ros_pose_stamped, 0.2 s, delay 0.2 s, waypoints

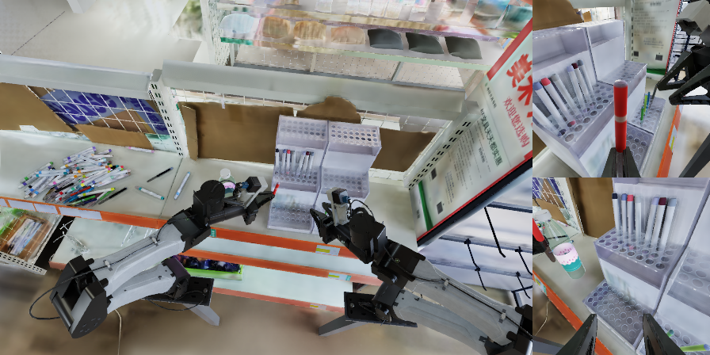R 209 -90 214, 74 57 -37, 58 -81 -10, 42. L 225 51 236, 49 -85 -18, -87 -49 -6, 7. Camera -157 44 926, 54 3 -84, 9 -100 2
right_pose: {position: {x: 0.2088, y: -0.0899, z: 0.2139}, orientation: {x: -0.796, y: -0.225, z: -0.522, w: 0.208}}
right_gripper: {position: 0.0416}
left_pose: {position: {x: 0.2252, y: 0.0510, z: 0.2357}, orientation: {x: 0.653, y: -0.405, z: 0.563, w: 0.304}}
left_gripper: {position: 0.0070}

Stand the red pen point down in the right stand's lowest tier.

right_pose: {position: {x: 0.2047, y: -0.0720, z: 0.2253}, orientation: {x: -0.768, y: -0.295, z: -0.509, w: 0.252}}
right_gripper: {position: 0.0421}
left_pose: {position: {x: 0.2274, y: 0.0135, z: 0.1827}, orientation: {x: 0.643, y: -0.392, z: 0.561, w: 0.344}}
left_gripper: {position: 0.0000}
